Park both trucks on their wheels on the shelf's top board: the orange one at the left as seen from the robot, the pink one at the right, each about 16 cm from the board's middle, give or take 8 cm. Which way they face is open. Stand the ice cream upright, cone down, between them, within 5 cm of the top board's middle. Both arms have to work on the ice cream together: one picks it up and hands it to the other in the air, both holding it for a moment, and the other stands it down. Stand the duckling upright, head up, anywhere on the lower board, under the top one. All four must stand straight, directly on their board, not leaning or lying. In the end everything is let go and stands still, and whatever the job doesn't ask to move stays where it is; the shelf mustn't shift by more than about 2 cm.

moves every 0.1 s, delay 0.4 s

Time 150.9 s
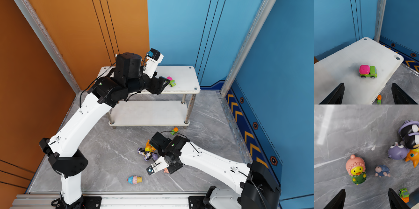C550 R512682306499599514444488582067 L506596370566536566571498429073

R504497492497496495500
R506496494497498495500
R506496494497498496500
R506496494497498496500
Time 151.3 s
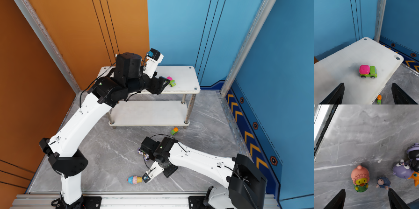C550 R508684302504599510435495576067 L506596370566536566571498429073

R506497494497498496500
R505498495498499496500
R504499496498499497500
R503500497
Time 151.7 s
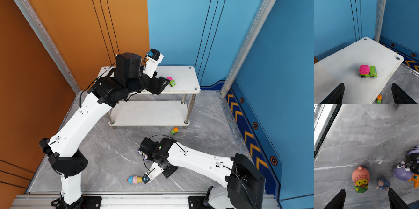C550 R508683302505599510434496575067 L506596370566536566571498429073

R502500499
hold
hold
hold
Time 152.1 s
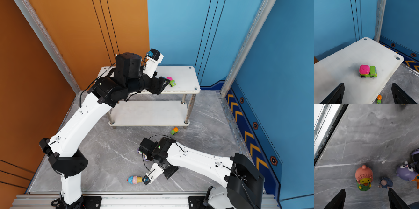C550 R510683300508599508433499575067 L506596370566536566571498429073

R495512506502502504500
R492524512504504507500
R497537509503504505500
R504544504501504501500
R506537501500503499500
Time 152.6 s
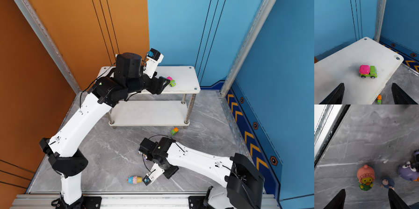C550 R510683300508599508433499574067 L506596370566536565571498429073

R506528500499503499500
R504516502500503501489
R503510502501503501489
R503506501501502501494
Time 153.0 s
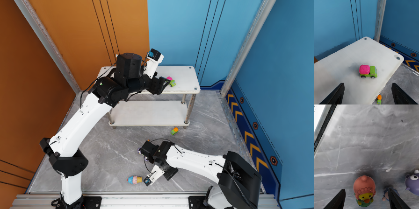C550 R511694300508599507434500575067 L506596370566537565571498429073

R503505500
R504505500
R504505500
R504504500500502500490
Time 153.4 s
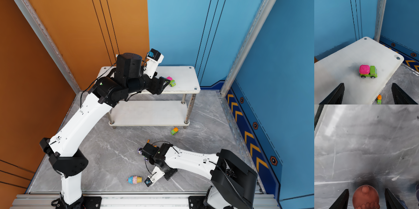C550 R511697301508599508434499576056 L506596370566537565571498429073

R502502501500502500490
R500500501500501500495
hold
hold
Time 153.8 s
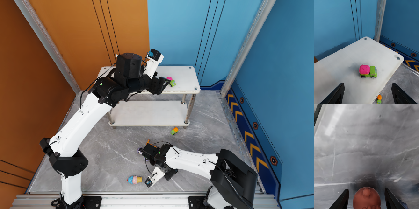C550 R511698301508599507435500576051 L506596370566537565571498429073

hold
R500500500500500500482
R500500500500500500482
R500500500500500500490
R500500500500500500493
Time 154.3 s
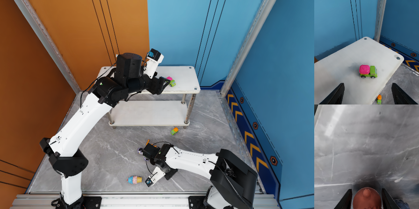C550 R512698301508599507435499576046 L506596370566537565571498429073

R500500500500500500494
R500500500500500500494
R500500500500500500504
hold
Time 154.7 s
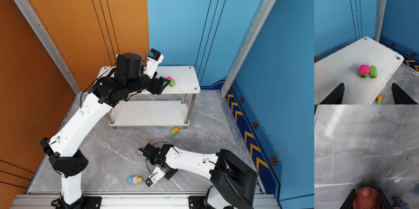C550 R512698301508599508436499576035 L506596370566537565571498429073

hold
R500500500500500500490
R506489494498500498504
R512478489495501495500
R496462494495504505500
R476447502496508518500
R464444512497512530500
R462447516496514535500
R462456519495513536500
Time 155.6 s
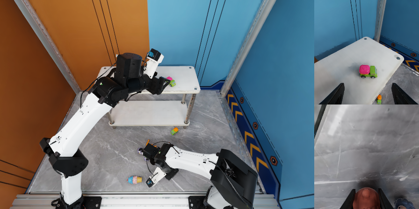C550 R513695299511599504436504577035 L506596370566537565571498429073

R455459522495512538500
R448458527497510541500
R443455532498508544500
R441452535499505546500
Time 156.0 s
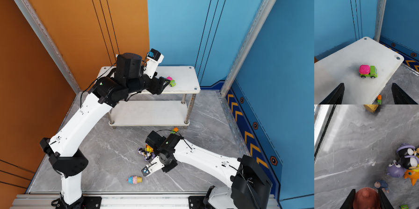C550 R505681305484599503450489586035 L506596370566537565571498429073

R440451537500502547500
R443453537499498547500
R447458537499496546500
R455462534498493545500
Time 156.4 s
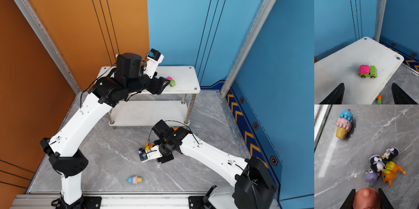C550 R493674314452588503468480593035 L506596370566537565571498429073

R462464531499490543500
R470467527498487541500
R477468526499485539500
R483480533494488532500
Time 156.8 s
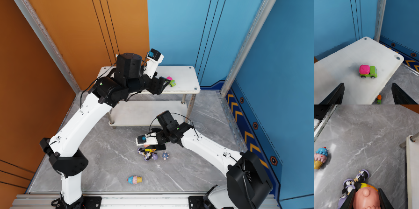C550 R480665326422563503481473594035 L506596370566537565571498429073

R487491542489491526500
R483496559486498516500
R478495571486504509500
R473489571489507504500
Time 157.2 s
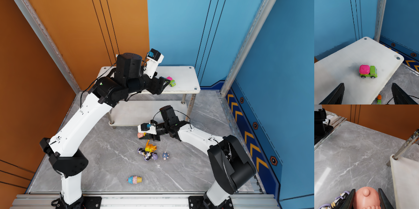C550 R474663337406535494485475596035 L506596370566537565571498429073

R471487566490509501500
R472491556492509499500
R474496549494509498500
R477507536496506499500
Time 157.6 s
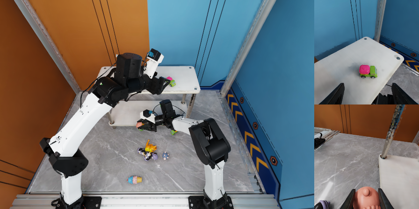C550 R468667359403525493491491599035 L506596370566537565571498429073

R479515528498503499500
R481518517
R483515511
R488506504
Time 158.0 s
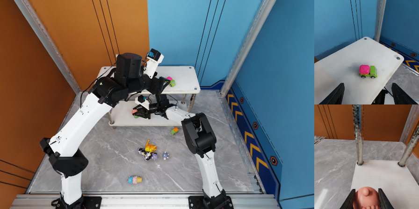C550 R461664377403525501500496600035 L506596370566537565571498429073

R491499502
R492499500
R493499501
R493499501
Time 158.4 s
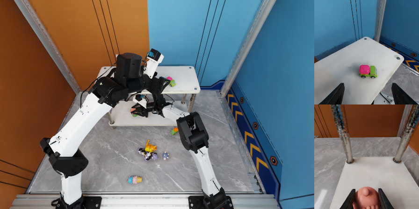C550 R457670381404527502501499600035 L506596370566537565571498429073

R493498500
R495499500
R498499501
R500499502
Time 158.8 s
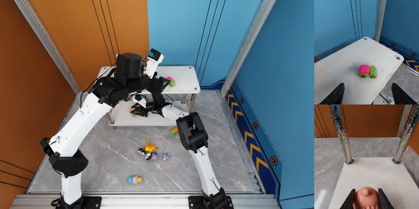C550 R457670381404527502501499600035 L506596370566537565571498429073

R501499502
hold
hold
R501499501500500501532
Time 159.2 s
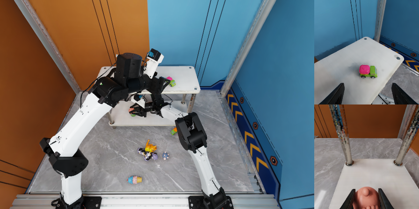C550 R455670381403526501500498600035 L506596370566537565571498429073

R501499501500500501532
R501499500500500501519
hold
hold
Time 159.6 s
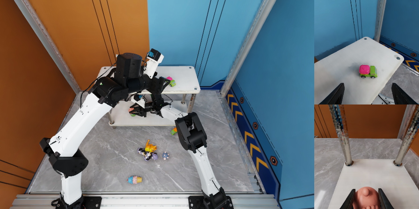C550 R455670381403526501501497600047 L506596370566537565571498429073

R500501498
R500501498
R500501498
R511497494498498499500
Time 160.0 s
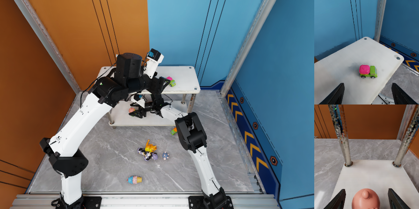C550 R455670382403525502501496600066 L506596370566537565571498429073

R520493490497496498500
R532480498503502499500
R543462510512508502500
R544464506515513502500
R538470500517516502500
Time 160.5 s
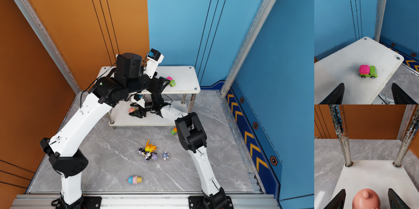C550 R456671380403526500499499600066 L506596370566536565571498429073

R533484488514519499500
R531494484510521498500
R537492479505526496500
R543483477502530494500
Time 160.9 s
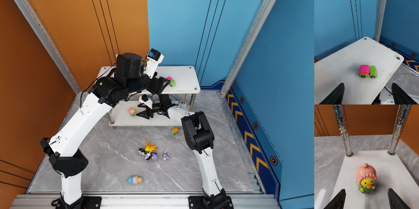C550 R470670381404527510510496599066 L506596370566536565571498429073

R547467473499532493500
R549455473498533492500
R549446473497532491500
R550448469493531490500
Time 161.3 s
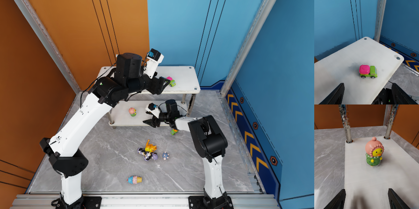C550 R481678369411535528529498596066 L506596370566536565571498429073

R550454469491530490500
R552462468488529489500
R552470470487527489500
R551468472487525490500
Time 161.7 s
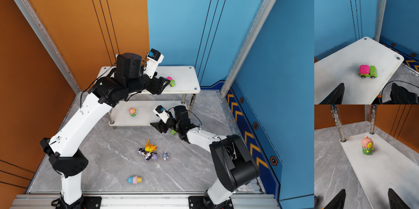C550 R495660360425540552555495583066 L506596370566536565571498429073

R547462477490522491500 L496499494502498501500
R544459480493520493500 L493498489503496502500
R538464483495517494500 L488500477503495503500
R535469486496515495500 L484494466505494503500
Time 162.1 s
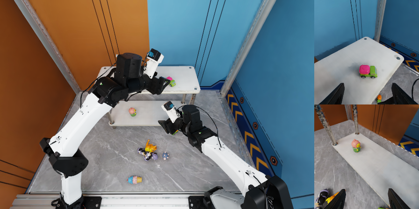C550 R508646352443549565574496568066 L506596370566536565571498429073

R528473490498512496500 L482495457505495501500
R522473493500509498500 L481499457505496499500
R516479494502506498500 L484513464503496496500
R512485495502505499500 L488525471501496494500
